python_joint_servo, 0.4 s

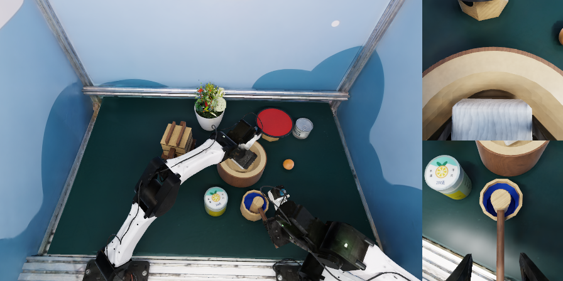R joints 54 39 44 -64 13 29, 135 -180 167, 47 28 -84, 39 -92 -8, 51. L joints -45 137 117 -37 1 0, 420 -118 71, 37 -38 -84, -71 -70 0, 74. Camera -80 7 901, 56 1 -83, 3 -100 1
right.servo_j([0.940, 0.682, 0.770, -1.116, 0.223, 0.498])
right.gripper.move(0.051)
left.servo_j([-0.778, 2.384, 2.046, -0.652, 0.021, 0.003])
left.gripper.move(0.074)

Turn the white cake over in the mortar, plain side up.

right.servo_j([1.014, 0.678, 0.667, -1.041, 0.347, 0.548])
right.gripper.move(0.050)
left.servo_j([-0.781, 2.387, 2.026, -0.666, 0.021, 0.000])
left.gripper.move(0.033)
